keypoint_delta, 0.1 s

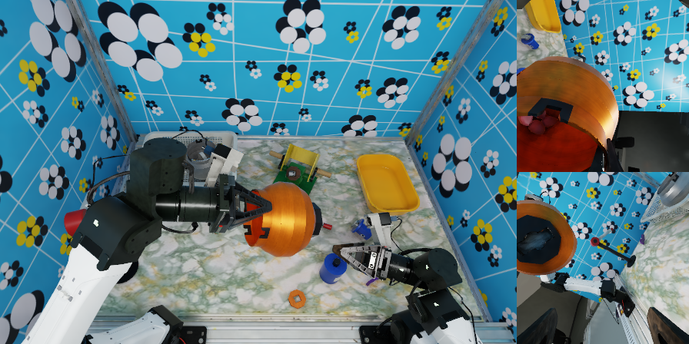R 203 622 270, -96 -8 27, 6 88 47, 85. L 20 424 262, 96 26 13, 28 -95 -14, 4. Camera 876, 2 78 62, 100 -2 0

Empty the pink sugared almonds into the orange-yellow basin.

R477458483550431531485449497 L500500500499504501501496499
